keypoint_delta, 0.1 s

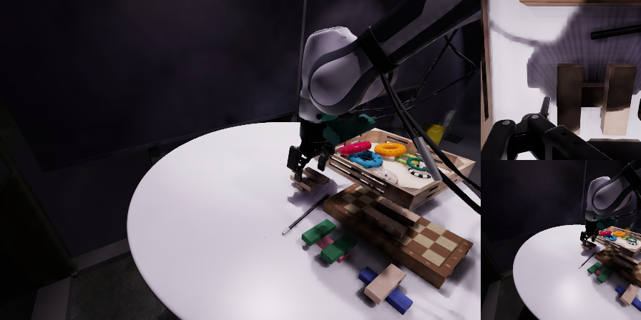R 174 356 526, 0 100 0, -84 0 -54, 88. Camera 387, -2 49 87, 100 4 0

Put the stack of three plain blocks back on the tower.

R501506500497501497504501502
